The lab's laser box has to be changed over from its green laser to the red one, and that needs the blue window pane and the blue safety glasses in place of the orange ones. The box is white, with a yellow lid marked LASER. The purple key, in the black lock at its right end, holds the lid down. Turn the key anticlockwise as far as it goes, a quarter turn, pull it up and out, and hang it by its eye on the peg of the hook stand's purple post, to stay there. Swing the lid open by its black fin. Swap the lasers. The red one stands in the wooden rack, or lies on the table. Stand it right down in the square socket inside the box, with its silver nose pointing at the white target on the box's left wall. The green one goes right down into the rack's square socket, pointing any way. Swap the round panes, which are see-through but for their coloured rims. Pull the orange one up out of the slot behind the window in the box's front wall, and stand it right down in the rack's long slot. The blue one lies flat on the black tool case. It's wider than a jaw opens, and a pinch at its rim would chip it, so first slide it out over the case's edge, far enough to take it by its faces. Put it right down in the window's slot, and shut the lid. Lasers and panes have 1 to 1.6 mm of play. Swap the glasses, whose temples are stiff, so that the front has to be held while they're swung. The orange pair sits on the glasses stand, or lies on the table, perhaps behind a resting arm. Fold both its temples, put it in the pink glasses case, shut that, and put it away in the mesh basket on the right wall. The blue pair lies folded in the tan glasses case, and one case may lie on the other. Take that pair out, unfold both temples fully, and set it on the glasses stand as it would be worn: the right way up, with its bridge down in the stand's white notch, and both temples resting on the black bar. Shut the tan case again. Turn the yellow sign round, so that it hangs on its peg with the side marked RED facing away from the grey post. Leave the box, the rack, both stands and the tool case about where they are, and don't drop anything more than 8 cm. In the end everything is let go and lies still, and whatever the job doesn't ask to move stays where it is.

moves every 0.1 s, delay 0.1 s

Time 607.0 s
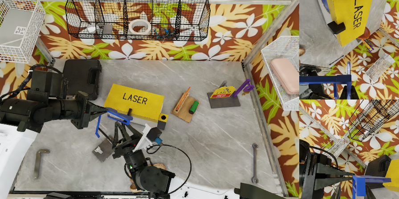C563 R478640298459489591553578533032 L469638309571565529522442578005

hold
R499502499
R499502499
hold
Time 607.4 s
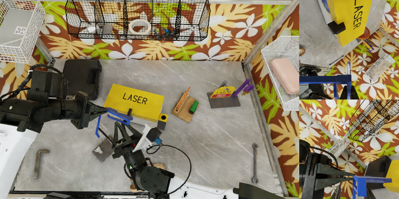C563 R478640298460488591553578534032 L469638309571565529522442578005

hold
R500502500
R500502500
R500502500
R495507502499499500500
R491510504498499500500
R491510504497498501500
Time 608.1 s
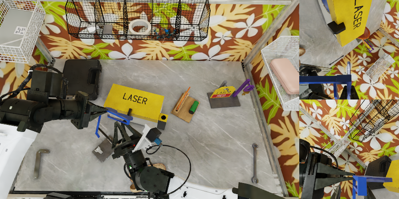C563 R478641298460488591554577534032 L469638309571565529522442578005

R492505506498498502500
R494502507498499502500
R493502509
R494503510
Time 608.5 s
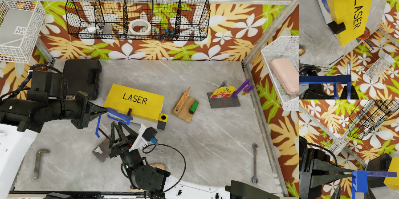C563 R475642299459489591553578533032 L469638309571565529522442578005

R495504511
R495504511
R495504508
R496504506
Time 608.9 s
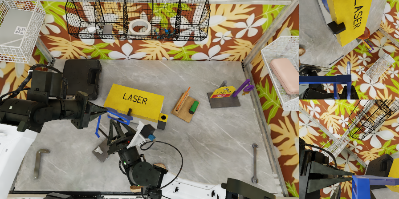C563 R473642301459489591553578533032 L469638309571565529522442578005

R498503504
R499503504
R499503504
R499503504
R499503504
R499503504
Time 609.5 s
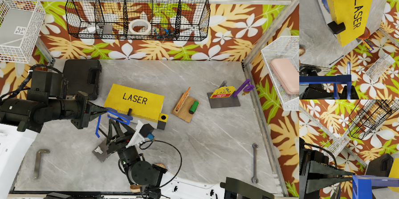C563 R473643301459489591553578533032 L469638309571565529522442578005

R499503503
R499502502
hold
hold
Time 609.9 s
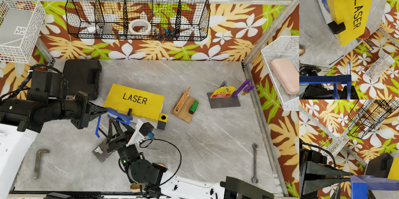C563 R473643302458490590553578533032 L469638309571565529522442578005

R500500500500500500495
R501499500501500500495
R501499500501500500490
R501499501501500500490
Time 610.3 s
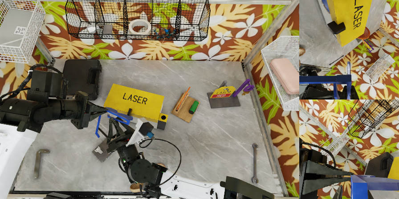C563 R473643302458490590553578533026 L469638309571565529522442578005

R501499500500500500490
R501499500500500500491
R501499500500500500492
R501499500501500501494
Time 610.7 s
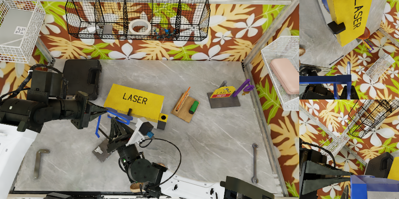C563 R473644302458491590553578533011 L469638309571565529522442578005

R501498499501500501495
R501498499501500501495
R501498499501500501495
R501498499
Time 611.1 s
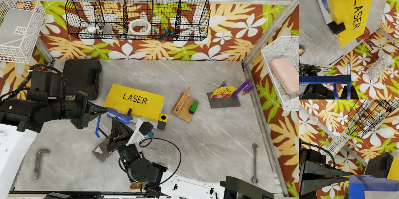C563 R473644302458491590553578533006 L469638309571565529521442578005

R501498499
R501498499501500501505
R501498499
R501498499
R501498499
R501498499
R501498499
R501498499
R501498499
R501498499
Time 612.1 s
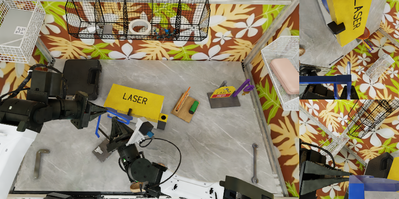C563 R473644303458490590553578533006 L469638309571565529521442578005

R501498499
hold
R502499500
R502499500
R501499500
R500500500
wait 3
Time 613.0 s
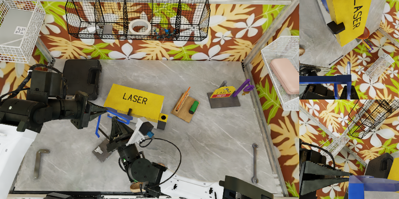C563 R473644303458490590553578533006 L469638309571564529521441578005

hold
hold
hold
hold
hold
L500500500
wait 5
R500502497496495497500
R499504494493490495500
R499505491490486492500
R499506489489484490500
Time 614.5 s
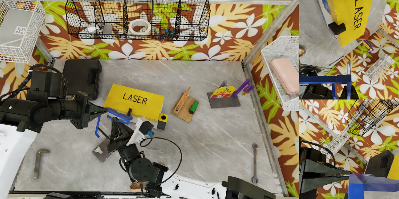C563 R473644302454493588552578533006 L469638309570565529521442579005

R500506488488483490500
R501506488487483490500
R501506487487483490500
R502505487487483490500
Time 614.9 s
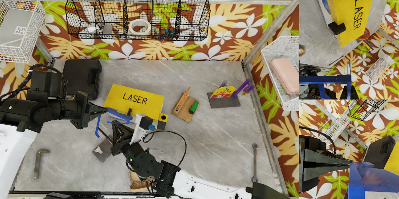C563 R473646298441507580554578533006 L469638309570565529521442579005

R503505487487483490500
R503504487487484490500
R504504486487484489500
R505503486487484489500
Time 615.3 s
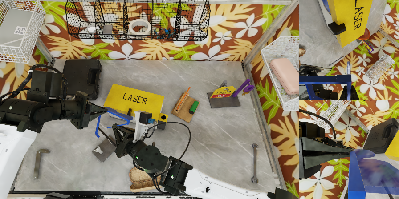C563 R475647295429520568554577534006 L469638309570565529521442579005

R505503486487484489500
R506502486487483489500
R507502486486483489500
R508501485486483489500
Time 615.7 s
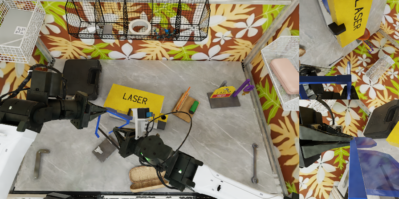C563 R476647292422534553555576533006 L469638309570565529521442579004

R509501485487483489500
R510500484487484489500 L501498499
R511499485487484489500 L501498499
R511500486487484490500
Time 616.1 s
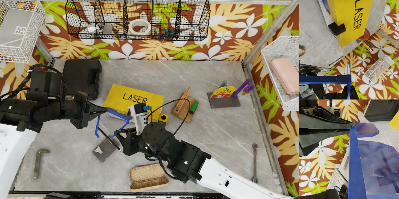C563 R479647289419546535557575533006 L469638309570565529521442579004

R511500486487483490500
R512500487487483490500
R512499487487483490500
R513499488487484490500
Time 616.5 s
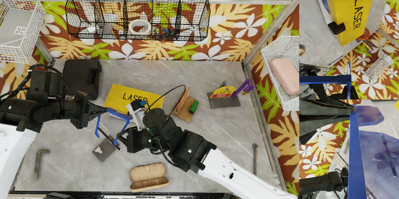C563 R482646286419556515558574534006 L469638309570565529521442579004

R513498488487484490500
R513498488487484490500
R515497488490487492500
R515497488492491494500
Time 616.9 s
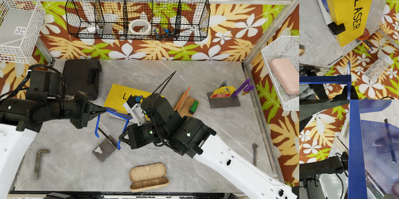C563 R484645284423564496559573535006 L469638309570565529520442579004

R515496489494494495500
R516496489495495496500
R516495489495495496500
R517495489496495496500
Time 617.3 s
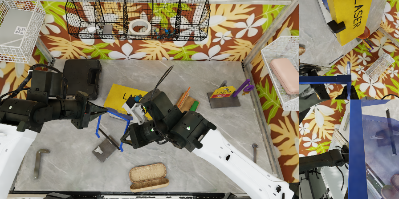C563 R486644283425566489559573535006 L470638309571564528521442578004

R516495491496496496500 L498501502
R515496492497497497500 L497501502
R514497493497498497500 L497502503
R514497493497499497500 L496502503
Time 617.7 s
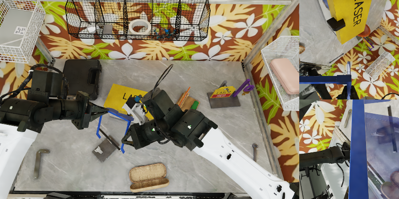C563 R487643282426566487559573535006 L471637308572564527522442578004

R514497493497499497500 L496502503
R514497493497499497500 L496502503
R514498494497499497500 L496502503
R514498494497499497500 L496502503
R513498494497499497500 L496502503
R513498494497499497500 L496502503
R513497494497499497500 L496502503
R513498494497499497500 L497502502
R513498494497499497500 L497501502
R513498494497499497500 L497502502
R513498494497499497500 L497501502
R513498494497499497500 L497501502
R513498494497500497500 L497502502
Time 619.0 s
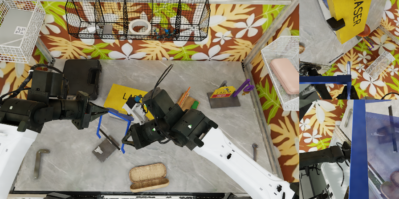C563 R488643282426566486558573537006 L471637308572563527522442578004

R512499494497500496500 L497502502
R512499494497501496500 L497502502
R512499494497501496500 L497502502
R511499495497501496500 L496502502
R511499495497501496500 L496502502
R511499495497501496500 L496502502
R511499495497501496500 L496503502
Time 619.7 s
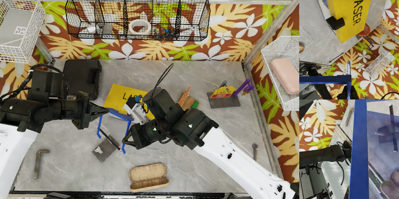C563 R488643282426565485557573537006 L471637308573563527522441578004

R511499495497501496500 L496502502
R511500495497501496500 L496503502
R511500495497501496500 L496503503
R511500495497501496500 L496503503
R511500495497501496500 L496503502
R512499494497501496500 L496503503
R514498493497501496500 L496503502
R515497493497501497500 L496503502
R516497492497501497500 L496503503
R516497492497502496500 L495503503500498502497
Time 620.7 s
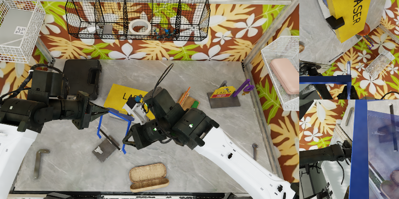C563 R488643282426565484557573537006 L471637308573563527522441578004

R515497492498502496500 L495503503500498502497
R515497492498502496500 L495503503500498502497
R515497492498502496500 L495503503500498502497
R515498493498502496500 L495503503500498502497
R515498493498502496500 L495503503500498502497
R515498493498502496500 L495503503500498502497
R515498493498502496500 L495503503500498502497
R515498493497502496500 L495503503500498502498
R515498493497502496500 L495503503500498502497
R515498493497502496500 L495504503500498502497
R515498493497502496500 L495504503500498503497
R515498493497502496500 L495504503500498503497
R515498492497502496500 L495504503500498503497
R514498493497502496500 L495504503500498503498
R514498493497502496500 L495504503500498503497
R514498493497502496500 L495504503500498503497
R511499495498502497500 L495503503500498503497
R504499498499501499500 L495504503500498503498
R500500500500500500500 L495504503500498503498
L495504503500498503497
L495503503500498503498
L495504503500498503498
L495504503500498502498
L495504503500498502498
L495504502500498502497
L495504502500498502498
L495504502500498502498
L495504502500498502498
L495504502500498502498
L495504502500498502498
L495504502500498502498
L495504502500498502498
L496504502
L497503502
L499501501500500501498
L500500500500500500498
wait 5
R500500499499500500523 L499502498502504503498
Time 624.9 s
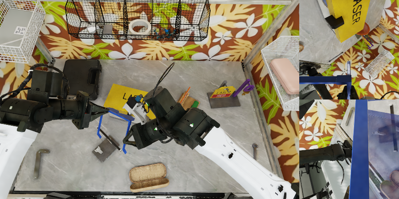C563 R488642282426565484556573538006 L471637308573562527521441578004

R500500499500500500523 L498504496505507505497
R508492502500500501514 L499506492508513508497
R512483504503499503500 L507505485508519507497
R518476506504499503500 L509505482509523508497
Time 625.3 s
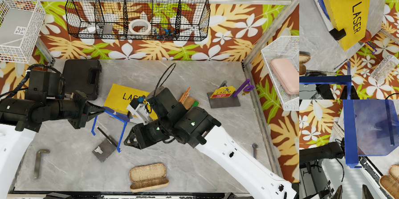C563 R492643282428567483560573533028 L466640309567568530531438572005

R521472505506497504500 L510505482509524509497
R526483507511499500500 L511504482509524508497
R531497510514501495500 L511503483508523507497
R528505511514501493500 L514501484506520504497
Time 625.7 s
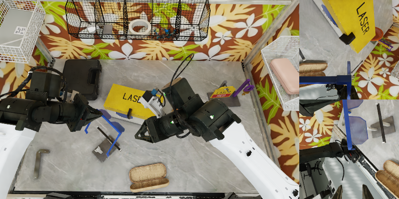C563 R501637285428568487561572532028 L463644307562574527552436557005

R529513515516503491500 L514501484506520504497
R531520519517504489500 L514501484506521504497
R528520519516504489500 L515501485505519503497
R529517521517504489500 L515501484505519503497
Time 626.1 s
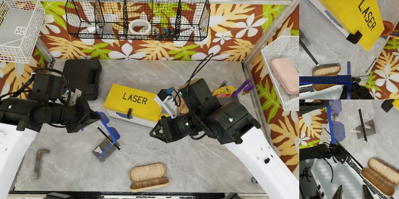C563 R512639287433575498569563535028 L461646304558578524567438542005

R531517523519504488500 L514502484505520504497
R528517522517504489500 L514502484504519503497
R530516523518504488500 L514502483504519503497
R531516526519505488500 L514503482504520503497
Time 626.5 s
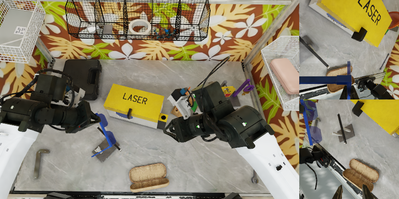C563 R523642291442581511578551536028 L460649303553582522578442526005

R527514525518504489500 L514502482503519502497
R528513528519504489500 L513504481503520503497
R530512530521505488500 L513505480503521503497
R527512529519504489500 L514504481502519502497
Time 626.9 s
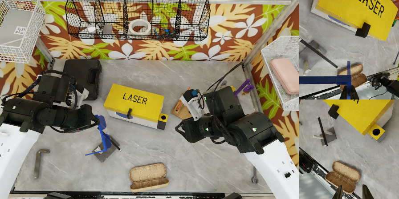C563 R535646294453585523586538535028 L459651301549585520585448509005

R529510530520505488500 L513504480502519503497
R530509533521505488500 L513504480502520503497
R528509531519504489500 L513504480501519502497
R530509532520504488500 L512504480501520503497
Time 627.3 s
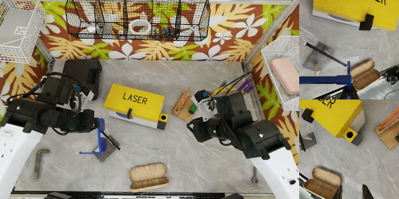C563 R547651299467586538593522531028 L457653299544588516590457489005

R531508533521505487500 L512504480502520503497
R528507531520504488500 L513504480501519502497
R524503530519503489500 L512505480502521503497
R520501529518503490500 L511505479503523504497
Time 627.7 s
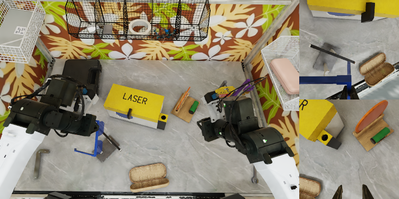C563 R556655302477585548596510527028 L456655298539591514590465474005

R512499525514502492500 L511505478504526505497
R505497520511500495500 L511506477504527506497
R500495518510499497500 L510506478503527506497
R499496516508499498500 L509506478503528506497
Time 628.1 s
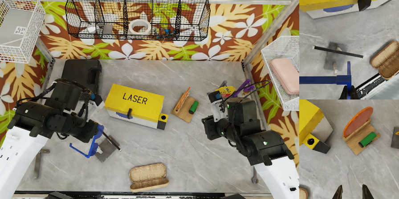C563 R561655305483582554597503525028 L454658295532594512585477452005

R498497514508499498500 L509507478502528506497
R498497513507499498500 L509507477502528506497
R498497513507499498500 L509507477501528506497
R498497513507499498500 L508507478500528506497
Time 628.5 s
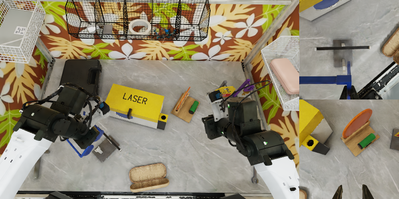C563 R561655306483582555597503525028 L452660293524596510571490431005

R498497513507499498500 L508507478500528506497
R498497513507499498500 L508508478500528506497
R498497513507499498500 L508508477500528506497
R498497512507499498500 L508507478500528506497
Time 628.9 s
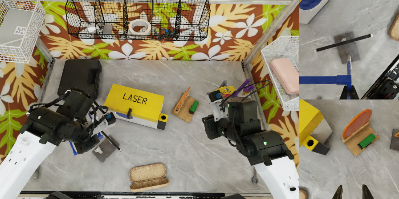C563 R561655306483582555597502525028 L451663291516598509551500414005

R498496511506499498500 L507507479499528506497
R498496509505500499500 L507508479498528506497
R498496508504499500500 L506508478498528506497
R497496507504499500500 L507508478498528506497
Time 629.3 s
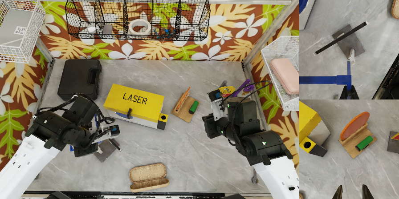C563 R561655307485581557597500525028 L449666289506599509522507403005

R497497507503499500500 L507508478497528506497
R497497507503499500500 L507508479497527506497
R497497507503500500500 L506509479496527506497
R497497507503500500500 L506509479496527506497
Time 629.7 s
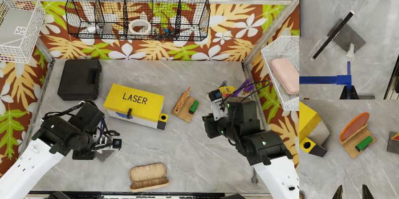C563 R561655307485581557597500525028 L448668288499600509498509400005

R497497507503500500500 L506508480496527506497
R497497507503500500500 L506508480496527507497
R497497507503499500500 L505508480495527507497
R497497506 L505509479495527507497
